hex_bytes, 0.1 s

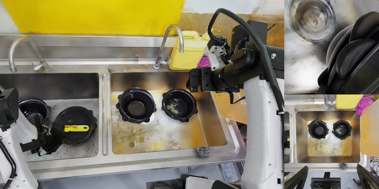R 240 438 323, -5 90 44, 99 1 10, 92. L -278 923 288, 31 87 37, 51 -48 71, 11. Camera 1000, 10 84 53, 99 -12 0

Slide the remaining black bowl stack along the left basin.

8008008008008008000007FC7FA7FD800800800FFF
